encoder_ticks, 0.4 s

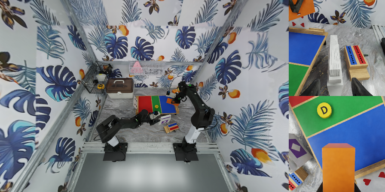R joints 4 106 102 -77 -18 -63, 374 -225 197, 12 32 -94, 93 -36 -1, 29. L joints -51 92 37 34 25 7, 218 -74 147, 21 -92 -33, -97 -23 3, 46. Camera -122 62 899, 63 0 -78, 0 -100 1
2092,3252,3212,1169,1842,1329,29,1469,3093,2469,2434,2329,2132,46

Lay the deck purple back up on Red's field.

2092,3257,3213,1173,1846,1332,0,1463,3089,2484,2462,2313,2131,46
